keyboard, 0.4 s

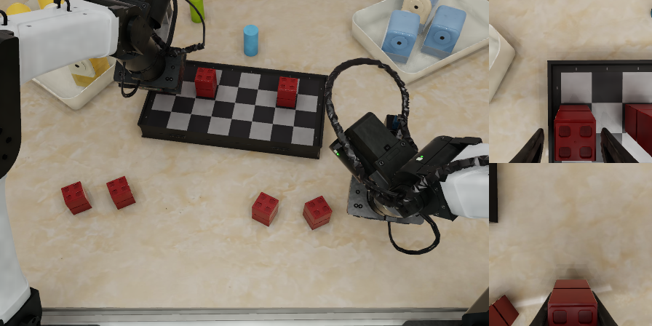R 194 673 344, 8 90 42, 98 -1 -17, 31. L -152 647 561, 7 91 41, 99 0 -16, 56. Camera 713, -1 85 52, 100 1 0

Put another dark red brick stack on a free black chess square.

R> a29 r59 w22 x5 L> a19 r30 s45 i1 e9
